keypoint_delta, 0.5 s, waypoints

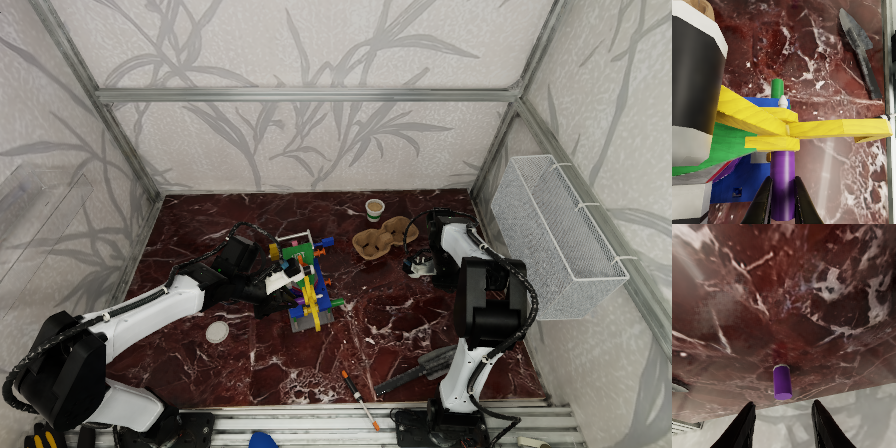R 311 820 459, 35 94 -2, 28 -9 96, 43. L -108 754 372, 72 69 9, 26 -14 -95, 16. Camera 892, 0 78 63, 100 0 0

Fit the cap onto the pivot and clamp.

R506514499541479482526490486 L498504501496502512504498481
